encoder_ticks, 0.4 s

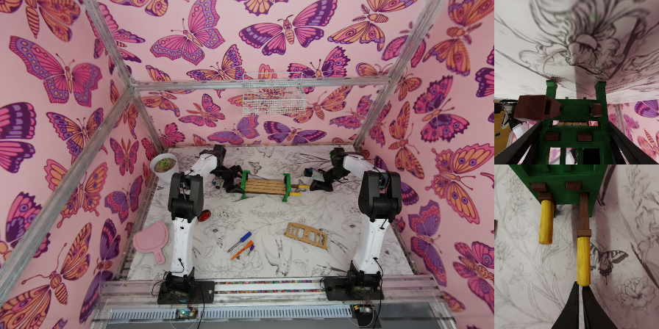R joints -3 124 94 -60 -32 -88, 415 -237 46, 2 53 -85, 100 -9 -3, 7. L joints -12 133 107 -59 45 -98, 431 94 67, -7 -71 -70, 99 -11 0, 80. Camera -125 71 887, 64 0 -77, -2 -100 -2
2015,3462,3118,1368,1688,1052,7,1917,3561,3271,1378,2564,937,80

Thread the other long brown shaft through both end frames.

2067,3457,3105,1423,1691,1133,6,1917,3561,3271,1376,2564,937,39
